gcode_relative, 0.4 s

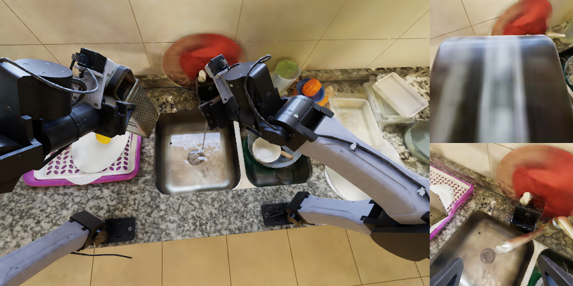R 300 -60 257, 65 39 -65, 52 -86 0, 87. L 267 168 311, 69 -29 -66, -39 -92 -1, 64. Camera 9 -3 707, 35 -9 -93, -9 -99 6

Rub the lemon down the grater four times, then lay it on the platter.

T1 G91 G1 X0.3 Y-46.3 Z2.8 A-0.7 B1.1 C-6.2 S87.2
T2 G91 G1 X-20.5 Y-37.7 Z-16.4 A0.5 B1.1 C-5.0 S53.9
